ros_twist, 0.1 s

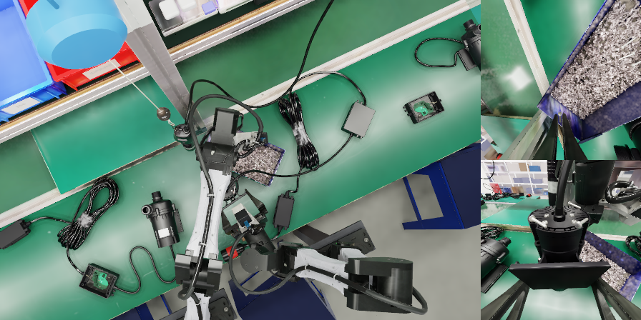R 272 -17 114, 95 10 -29, 11 -99 1, 80. L 444 -73 96, 27 -16 -95, -91 27 -30, 5. Camera 286 -40 1087, 9 -4 -100, -43 -90 0

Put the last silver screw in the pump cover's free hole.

right_twist: {linear: {x: 0.000, y: 0.000, z: 0.000}, angular: {x: 0.00, y: 0.00, z: 0.00}}
right_gripper: {position: 0.075}
left_twist: {linear: {x: -0.034, y: 0.027, z: 0.182}, angular: {x: -0.33, y: -0.02, z: 0.77}}
left_gripper: {position: 0.000}
